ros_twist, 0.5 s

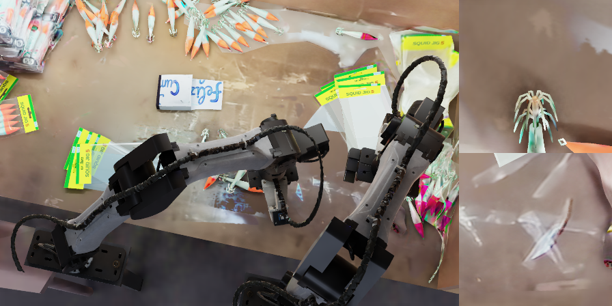R 254 -336 138, -1 0 -100, -3 -100 0, 93. L 243 -133 31, 0 0 -100, -36 93 1, 29. Camera -75 -114 1168, 30 6 -95, 21 -98 0

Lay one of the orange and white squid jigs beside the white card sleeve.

right_twist: {linear: {x: 0.000, y: 0.000, z: 0.000}, angular: {x: 0.00, y: 0.00, z: 0.00}}
right_gripper: {position: 0.093}
left_twist: {linear: {x: 0.025, y: 0.009, z: -0.019}, angular: {x: 0.00, y: 0.00, z: 0.00}}
left_gripper: {position: 0.029}
